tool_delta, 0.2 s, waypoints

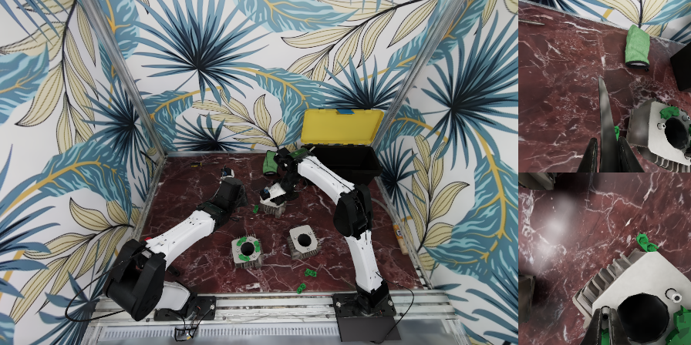R 88 769 460, -29 94 -18, -48 2 88, 7. L -73 717 472, 17 62 77, 95 -30 3, 17. Camera 880, 1 78 62, 100 -1 0

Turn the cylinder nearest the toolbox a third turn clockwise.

R502513498491499511493 L500500500500500500483
